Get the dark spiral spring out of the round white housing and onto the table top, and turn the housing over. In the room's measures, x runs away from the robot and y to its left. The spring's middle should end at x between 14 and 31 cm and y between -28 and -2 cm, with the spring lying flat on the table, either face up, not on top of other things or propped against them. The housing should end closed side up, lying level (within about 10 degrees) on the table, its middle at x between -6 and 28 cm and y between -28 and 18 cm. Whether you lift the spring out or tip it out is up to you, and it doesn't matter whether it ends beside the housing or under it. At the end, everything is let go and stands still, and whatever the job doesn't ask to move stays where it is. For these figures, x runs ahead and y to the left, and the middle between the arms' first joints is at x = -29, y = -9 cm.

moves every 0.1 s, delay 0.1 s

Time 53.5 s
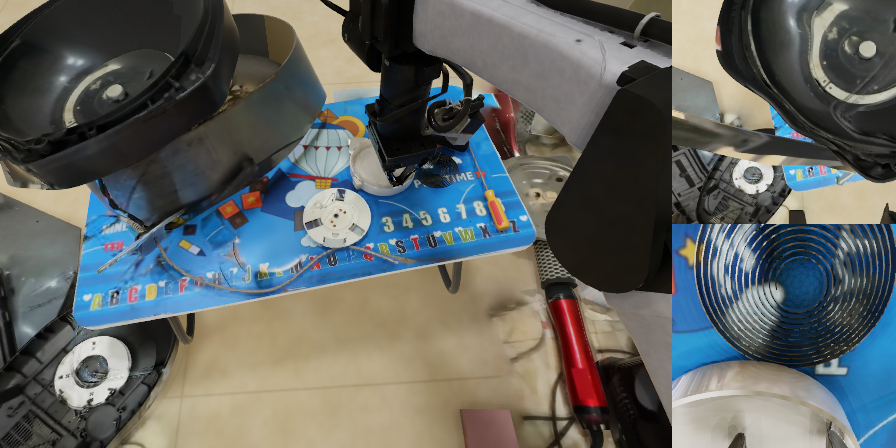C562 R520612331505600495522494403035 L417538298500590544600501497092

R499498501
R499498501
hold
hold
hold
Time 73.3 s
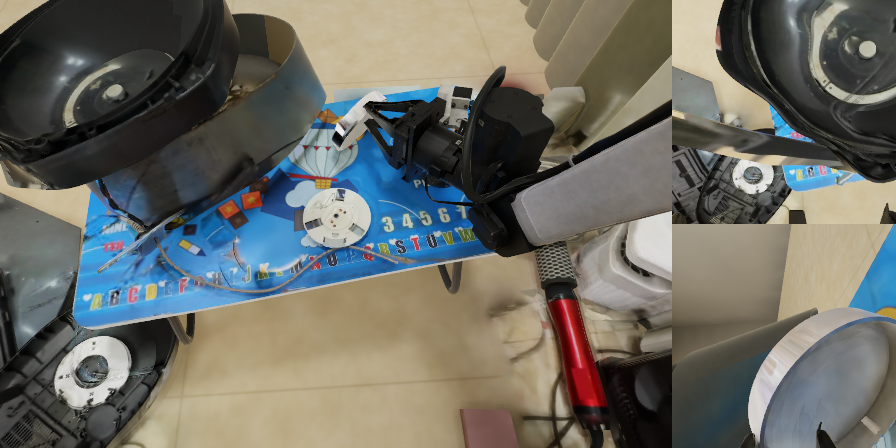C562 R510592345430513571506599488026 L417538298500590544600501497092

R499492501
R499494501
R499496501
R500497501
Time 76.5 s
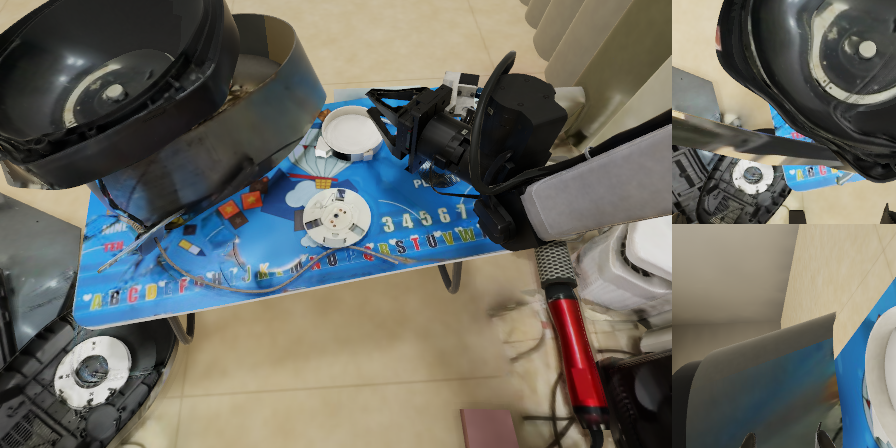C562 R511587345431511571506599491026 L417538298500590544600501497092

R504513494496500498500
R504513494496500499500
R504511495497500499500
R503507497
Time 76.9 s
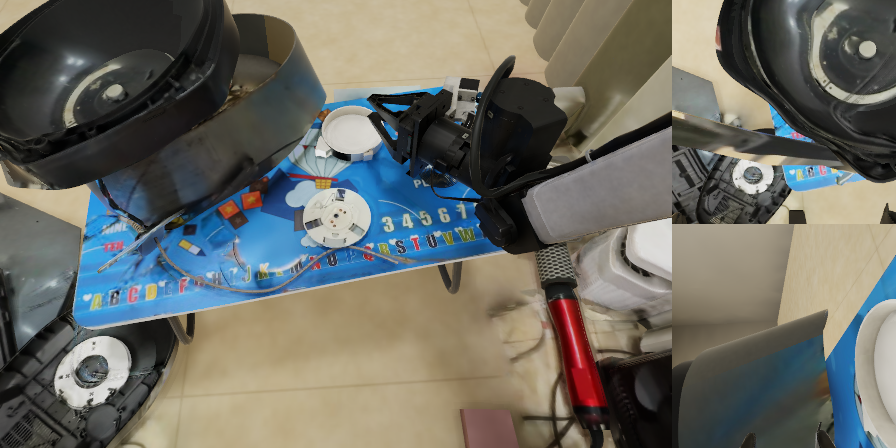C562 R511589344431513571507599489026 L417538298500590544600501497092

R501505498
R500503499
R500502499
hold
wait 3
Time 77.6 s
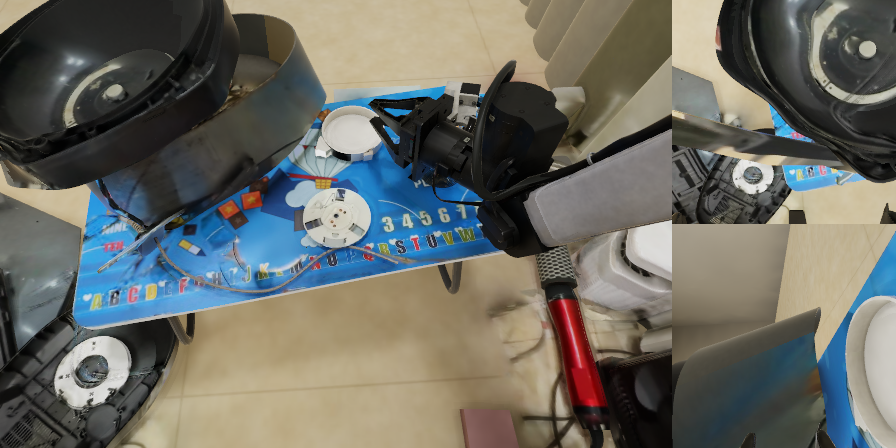C562 R512590344431514571508599488026 L417538298500590544600501497092

R497482509502499498510
R494462517504498497510
R493446522506497494505
R493434522508496492500
R495441518507496489500
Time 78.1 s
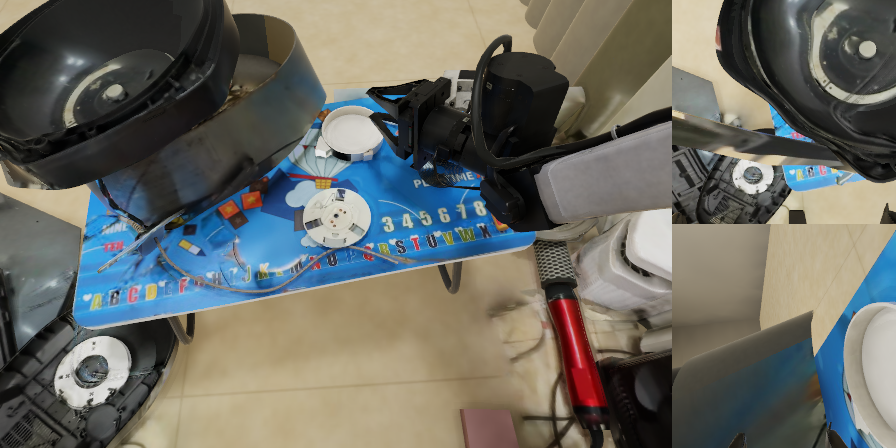C562 R511587347431523568515597481035 L417538298500590544600501497092

R496452515505495487500
R496461514504495486500
R496463514504495486500
R496464515505496487500
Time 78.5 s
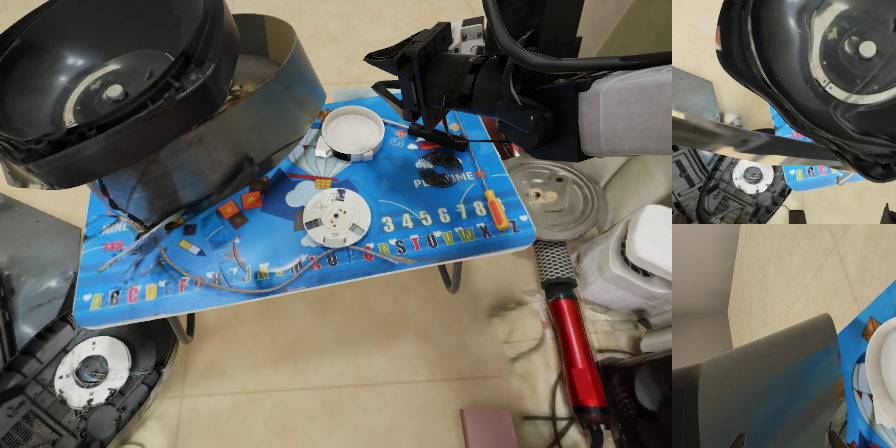C562 R510578349432539562531592476035 L417538298500590544600501497092

R497464515506496487500
R497467515505496486500
R497472516504497485500
R497477517504497485500
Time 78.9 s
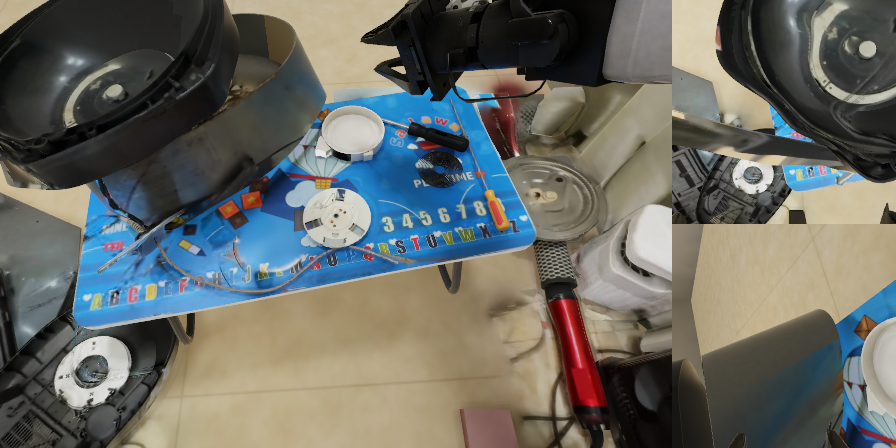C562 R510572351435551556545586474035 L417538298500590544600501497092

R497488518502498484500
R497500518500498483500
R495505518499498483500
R494510515498497483500
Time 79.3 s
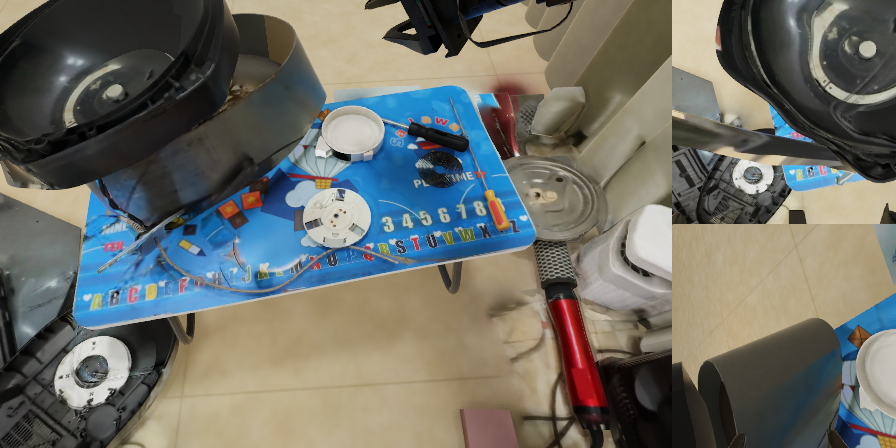C562 R512565354442562553558577474035 L417538298500590544600501497092

R494514512497497482500
R495523508496497482500
R496529506495497482500
R498536502493497483500
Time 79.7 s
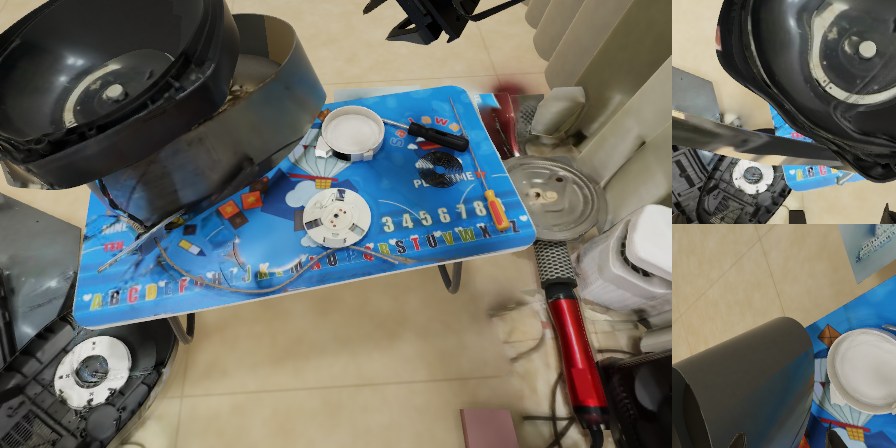C562 R512567355452575545571564470035 L417538298500590544600501497092

R499540500492497484500
R501545496491498486500
R502547493490498488500
R502546491490498489500
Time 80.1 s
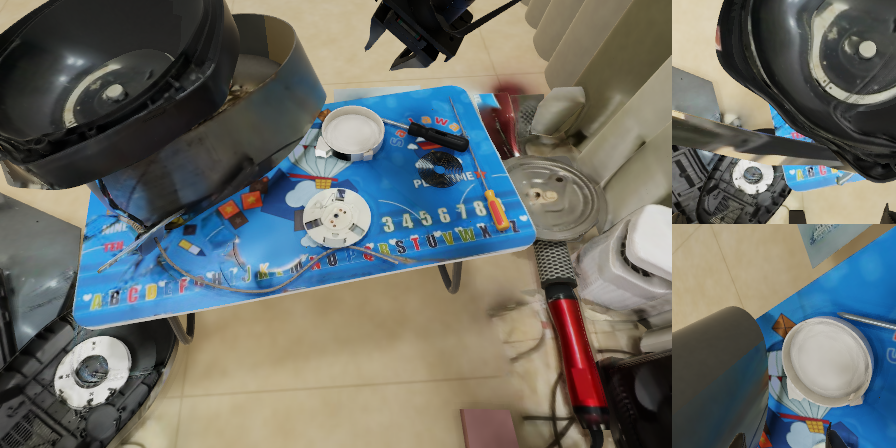C562 R513578352462586534580549465035 L417538298500590544600501497092

R499535495494499492500
R496530500496499494500
R495529501497499495500
R495528501497499495500
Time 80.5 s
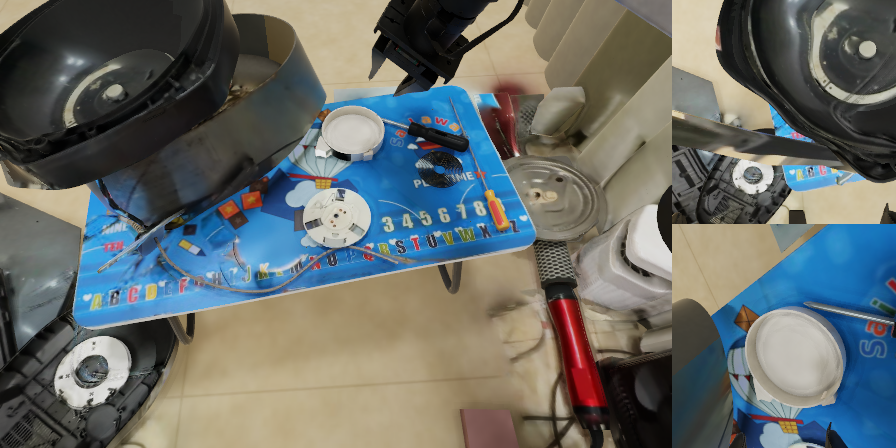C562 R515586350466590527583542462035 L417538298500590544600501497092

R495529500497499495500
R495527500497499496500
R495527500497499496500
R495528500497499496500
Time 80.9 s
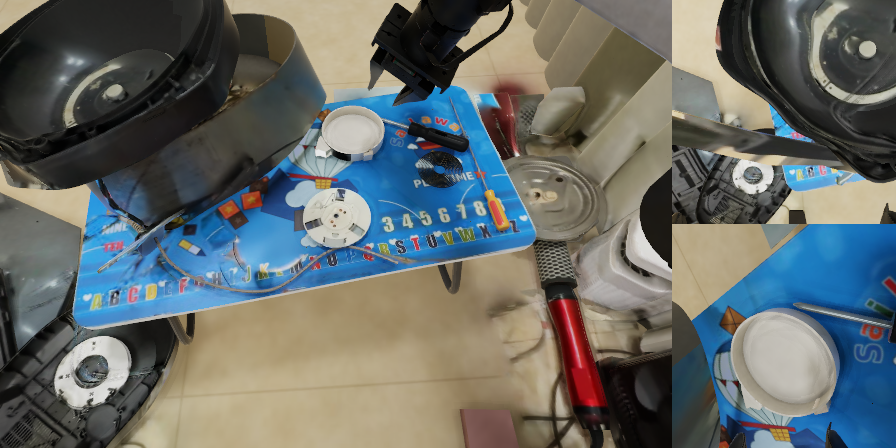C562 R515590350468591525583540462035 L417538298500590544600501497092

R496527500497499496500
R495526499497499496500
R495526499497499496500
R496526499497499496500
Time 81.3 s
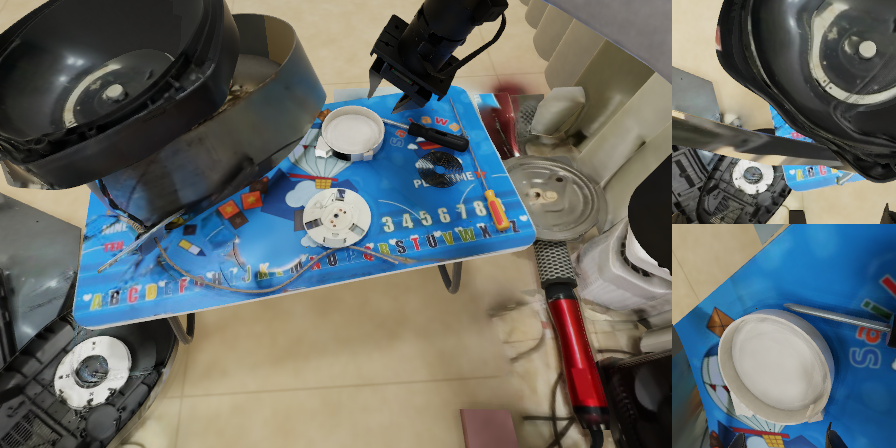C562 R515593350469592522584538461035 L417538298500590544600501497092

R495523500497499496500
R495519500498499497500
R495516501499499497500
R495513501
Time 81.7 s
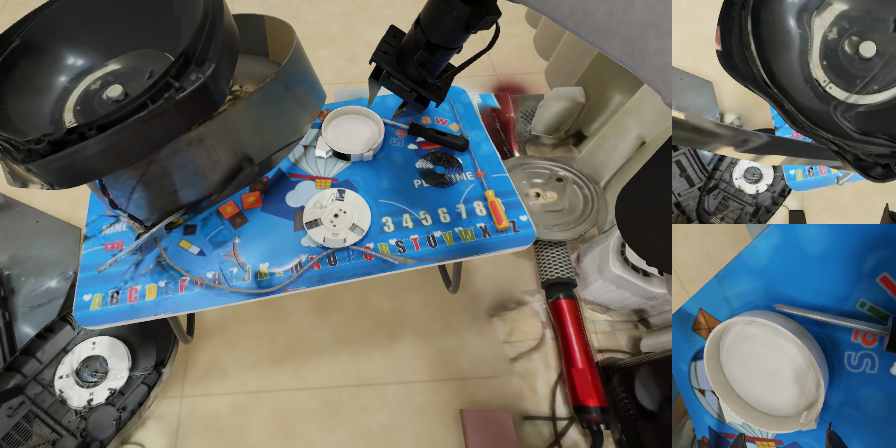C562 R515596349470593520584536460035 L417538298500590544600501497092

R495513501
R495513501
R496512500
R497507500
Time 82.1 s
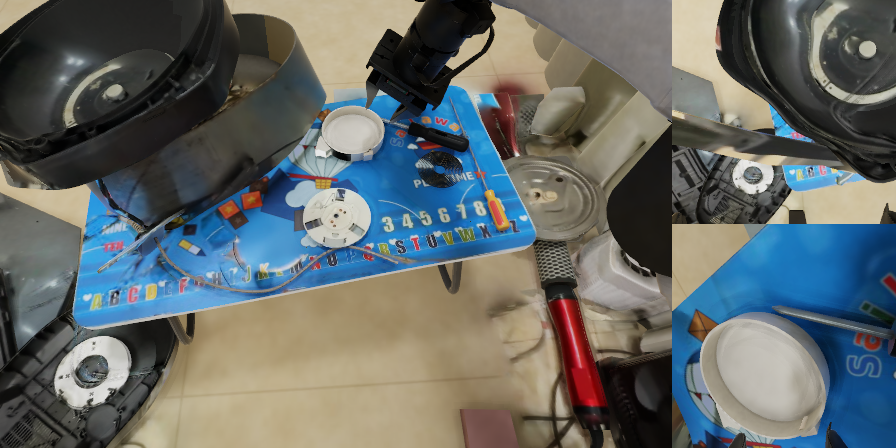C562 R514598349471594520585535460035 L417538298500590544600501497092

R499502501
R500499502
hold
hold
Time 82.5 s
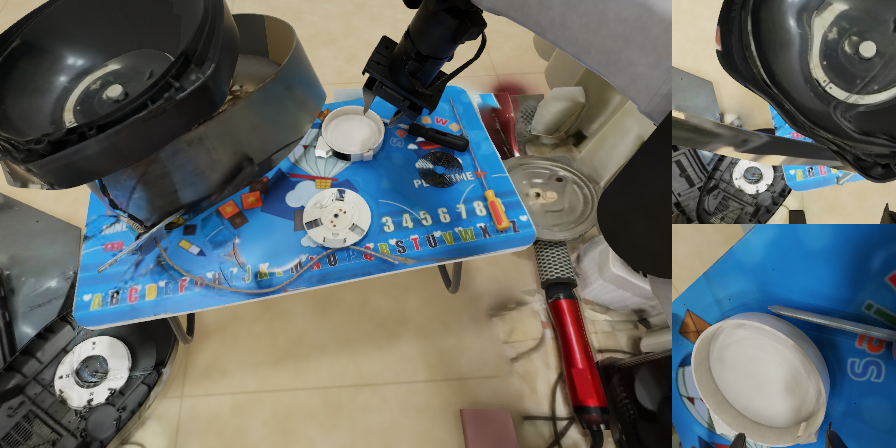C562 R514600349472594519585534461035 L417538298500590544600501497092

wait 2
R502509497497500501500
R504516495494500501500
R505518494493500501500
R505521494493500499500
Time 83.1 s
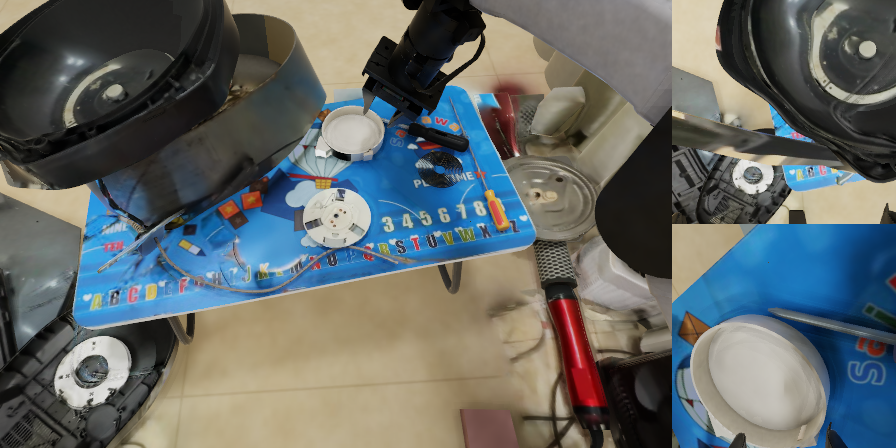C562 R514601349472594519586533460035 L417538298500590544600501497092

R503516495495500499500
R502511497497500499500
R503507498
R503507498498501499491
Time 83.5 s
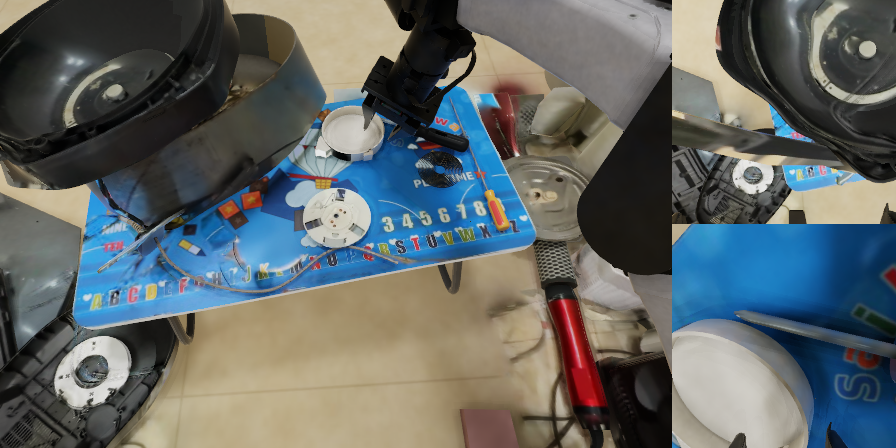C562 R514607348474596514586530459035 L417538298500590544600501497092

R503509498498501499491
R504512497498501498495
R504513497497501498500
R505512496497501498500
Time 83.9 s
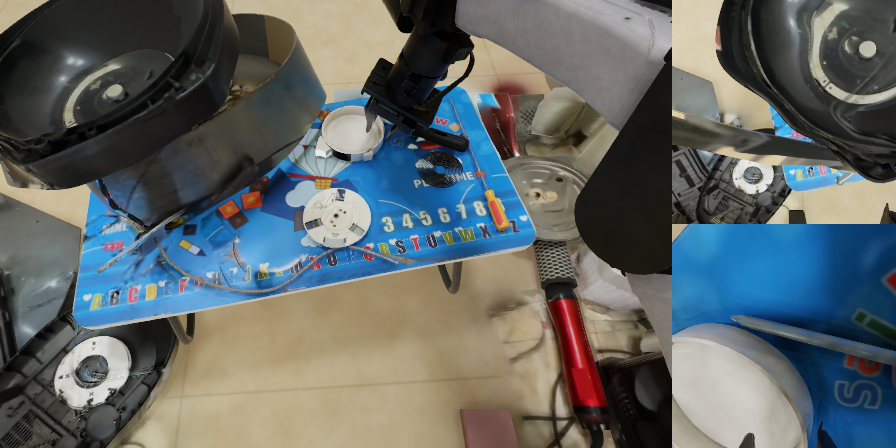C562 R515608348474596514586529459027 L417538298500590544600501497092

R504511495497501498500
R504507496498501498500
R503506496
R503506496
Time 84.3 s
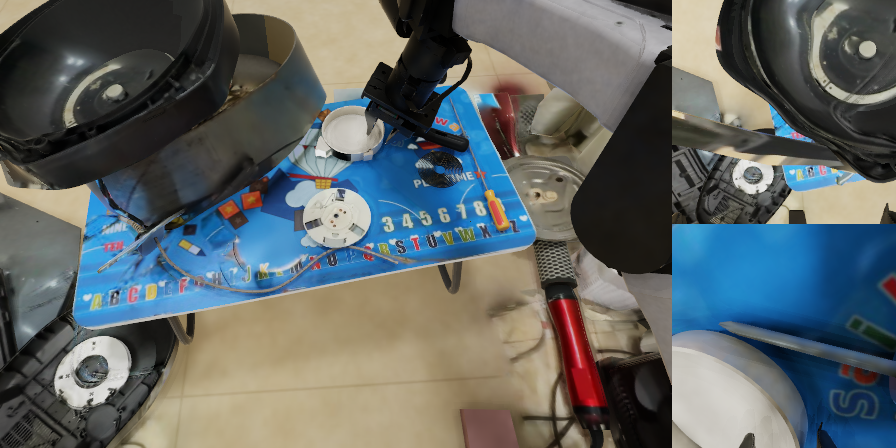C562 R515609348476596514587528459027 L417538298500590544600501497092

R503505496
R502506495
R502504496
R501502498
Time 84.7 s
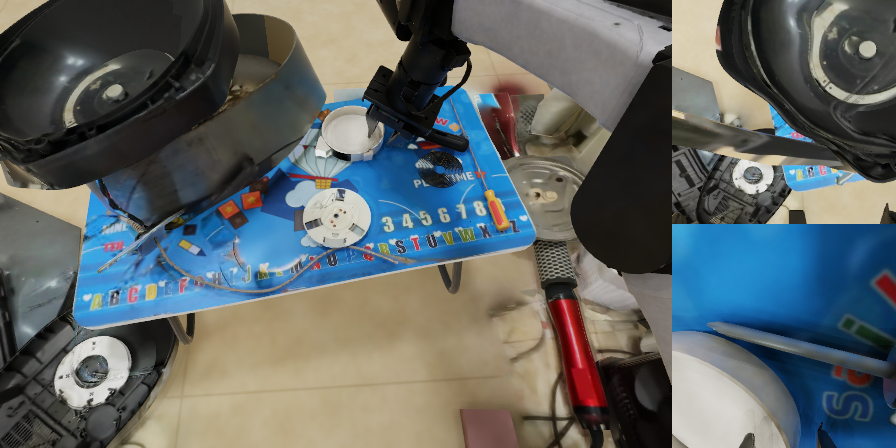C562 R516611347477596513587527458027 L417538298500590544600501497092

hold
R500498500
R500498500
R500498500
R500497501
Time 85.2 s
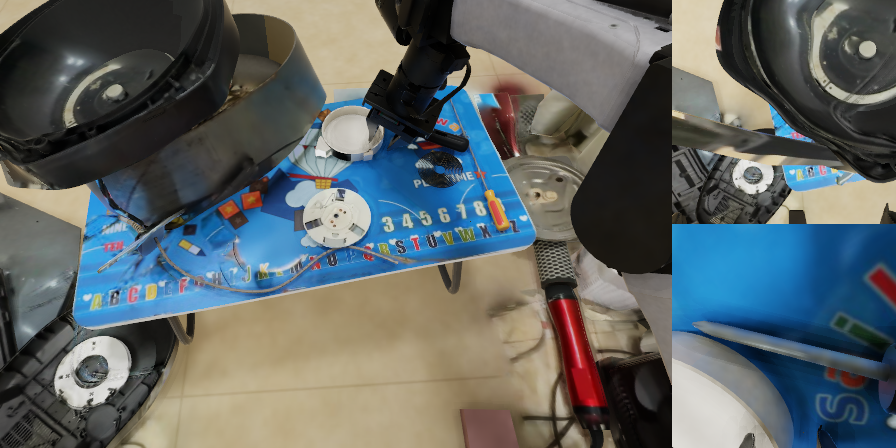C562 R516612347477597512587526458027 L417538298500590544600501497092

R499497501
R499497501
R499497501
R499497501
R500497501500500501479
R499497501500500501479
R499497501500500501492
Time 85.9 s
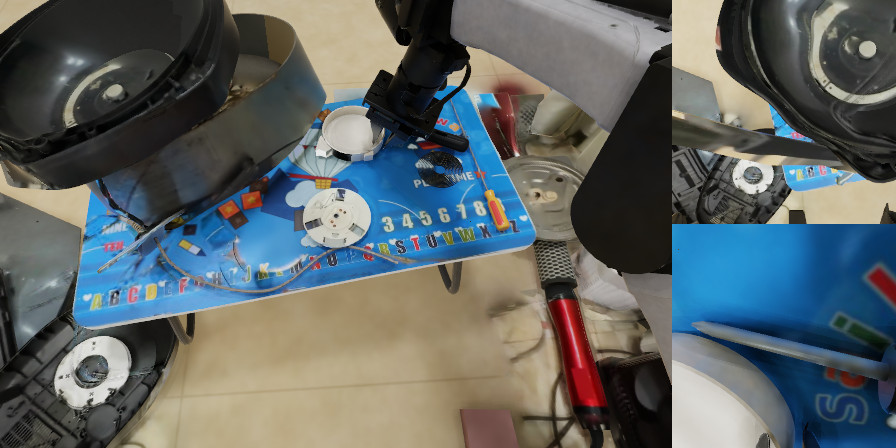C562 R516612347477597512587526458009 L417538298500590544600501497092

R499497501
R499497501
R499498501
R500498501500500500507
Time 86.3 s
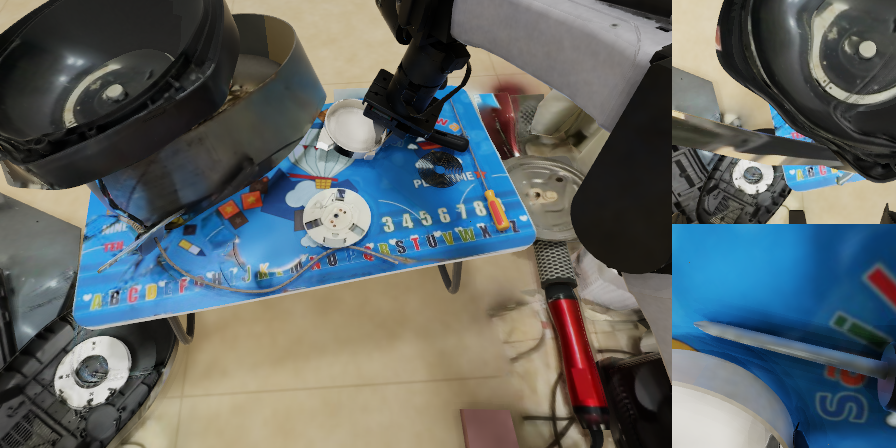C562 R516611347477597512587526458005 L417538298500590544600501497092

hold
hold
R501504499
R501504499
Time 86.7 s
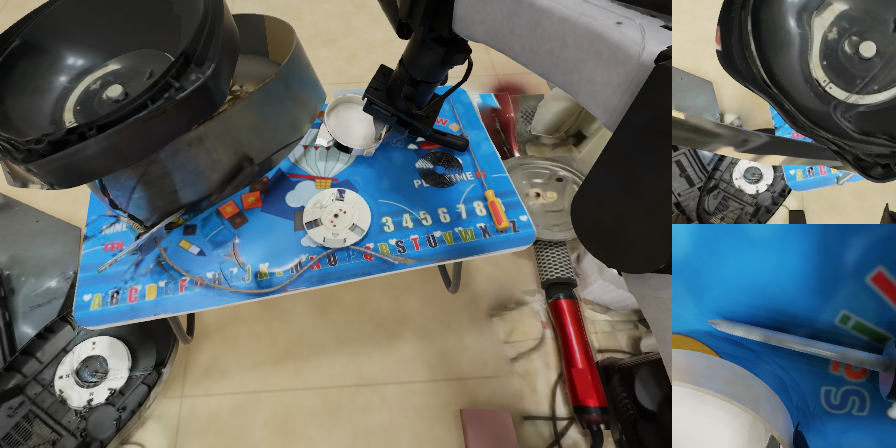C562 R516610347477596513587526458005 L417538298500590544600501497092

R501504499
R501504499
R500504499
R500503499
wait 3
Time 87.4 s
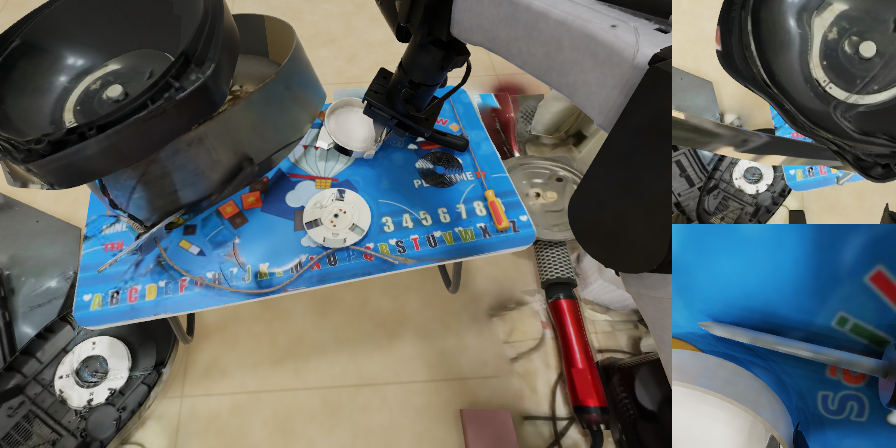C562 R516611347477597512587526458005 L417538298500590544600501497092

hold
R500495498500502500500
R501490496500504500500
R503489489498510498500
R504487483497515497500
R504485479497520496500
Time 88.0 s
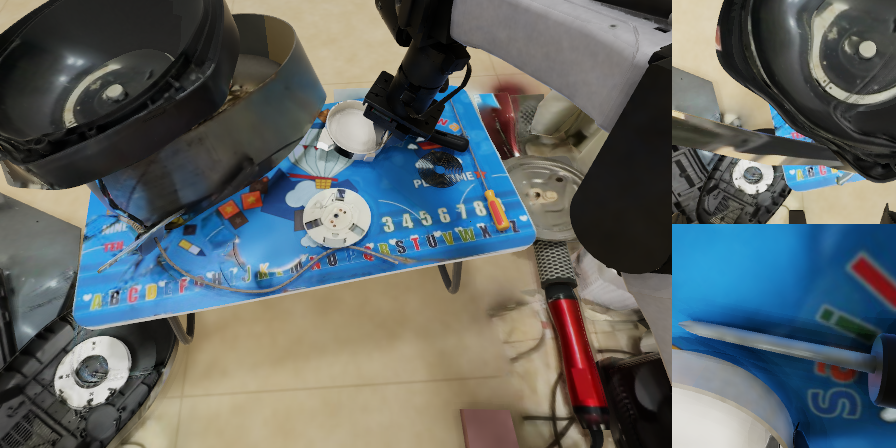C562 R516612345478597510585524452005 L417538298500590544600501497092

R503485478498523495500
R504485478498525495500
R505485479498526494500
R505485480498527494500
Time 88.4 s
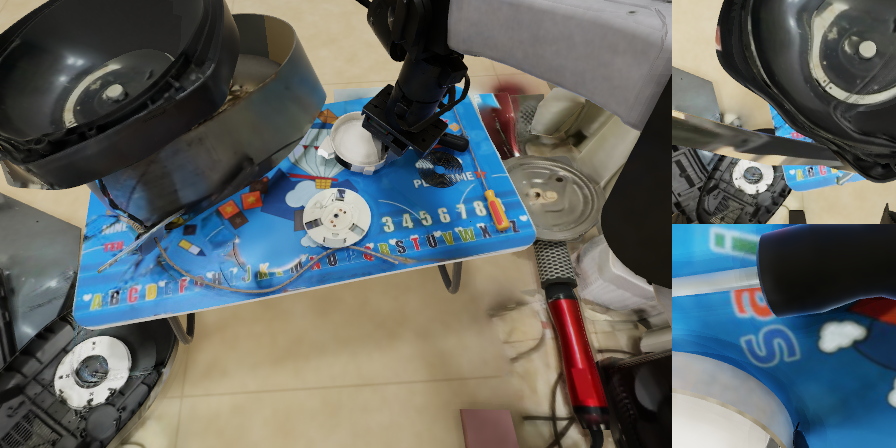C562 R518612338486599507574515434005 L417538298500590544600501497092

R505486481498527494500
R505486480498527494500
R505487480498527494500
R504486485500520496500
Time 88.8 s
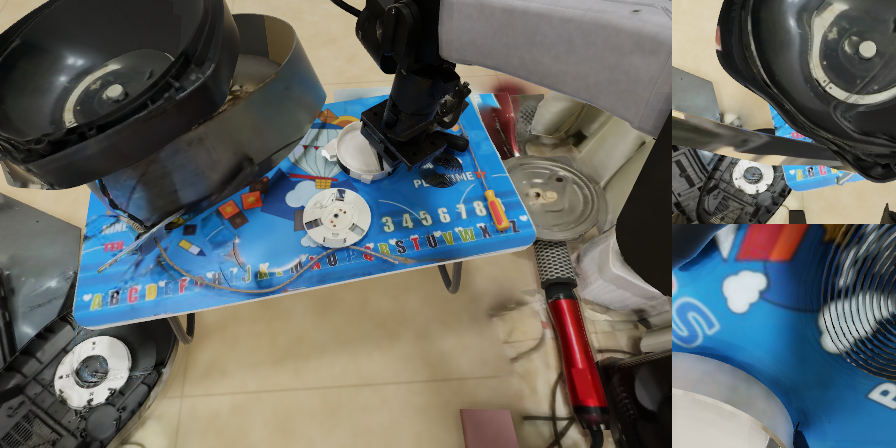C562 R518612332493600505555508417005 L417538298500590544600501497092

R503487487500518496500
R504488487500517496500
R504488488500515496500
R503490488500513496500
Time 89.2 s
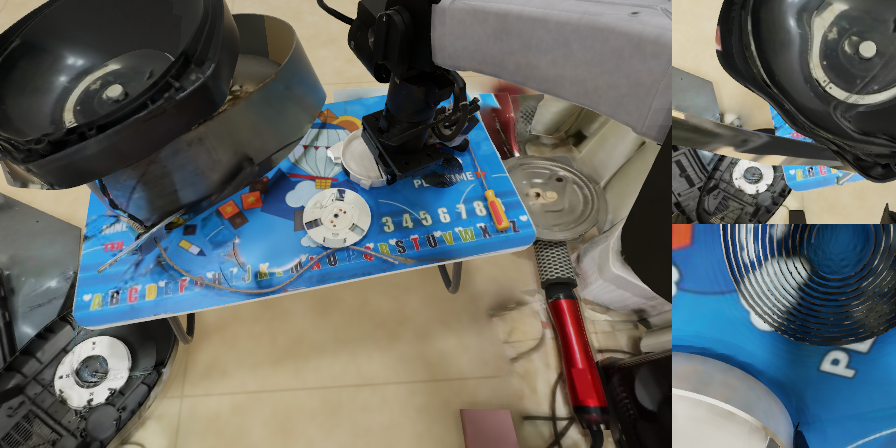C562 R519612329498600503539504408005 L417538298500590544600501497092

R503492488500512496500
R503493489500510497500
R504495490500507497500
R504498491500505497500
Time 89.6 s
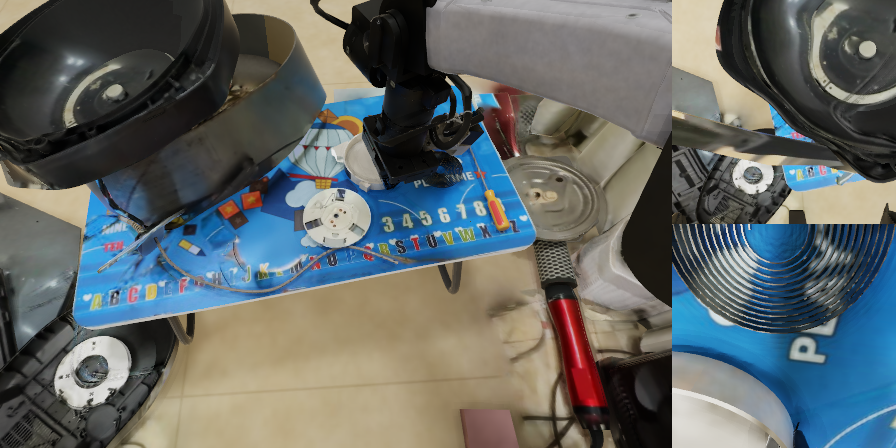C562 R519612327500600502528502404005 L417538298500590544600501497092

R504498492500503497500
R504497492500502497500
R504497492
R504497493
